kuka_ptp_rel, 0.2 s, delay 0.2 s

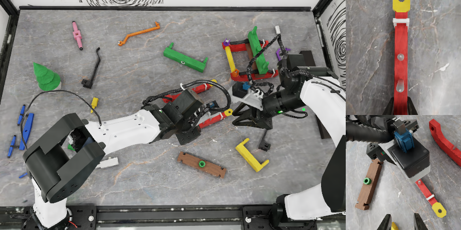R joints -1 94 62 -63 -44 -80, 265 -187 121, -6 70 -71, 97 -14 -21, 27. L joints -52 115 70 -14 8 12, 271 -79 25, 20 -48 -86, -92 -40 1, 14. Camera -7 5 853, 36 -2 -93, -1 -100 2

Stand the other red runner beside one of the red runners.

R: GRIP(27.2)
L: PTP_REL {A1 -0.22, A2 0.01, A3 0.02, A4 -0.03, A5 0.08, A6 -0.37}
L: GRIP(0.0)
